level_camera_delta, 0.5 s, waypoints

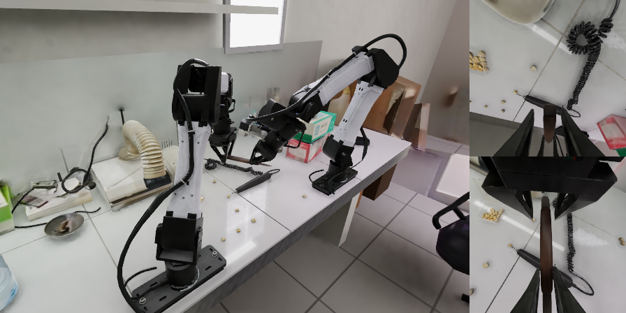R 69 418 751, -57 78 26, 36 -5 93, 18. L -22 425 782, 13 99 -7, 34 2 94, 38. Camera 519, 1 48 88, 100 -2 0

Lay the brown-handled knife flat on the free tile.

R501501500500500500485 L506494503502502499501
